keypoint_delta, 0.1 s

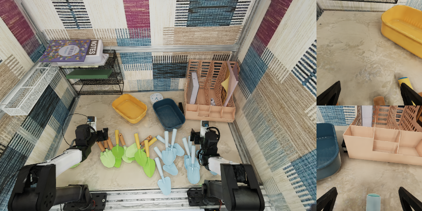R 244 796 462, 1 39 92, 100 -3 0, 92. L -367 795 470, 0 56 83, 100 -2 2, 92. Camera 882, -1 77 64, 100 1 0

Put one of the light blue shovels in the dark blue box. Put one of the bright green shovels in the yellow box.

R488493425525556473504550464 L560477459460542481481526460
